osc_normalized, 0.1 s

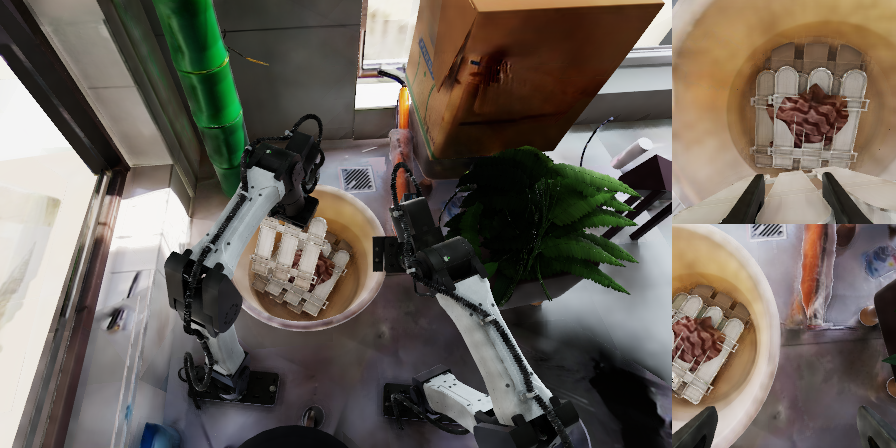R 248 -128 263, 55 7 -83, 11 -99 0, 93. L 328 109 223, 19 -3 -98, -32 -95 -4, 38. Camera -149 -14 961, 54 4 -84, 9 -100 1

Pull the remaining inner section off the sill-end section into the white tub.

[0.000, 0.000, 0.000, 0.000, 0.000, 0.000, -0.99, -0.009, -0.011, -0.074, -0.004, 0.011, -0.017, 0.31]
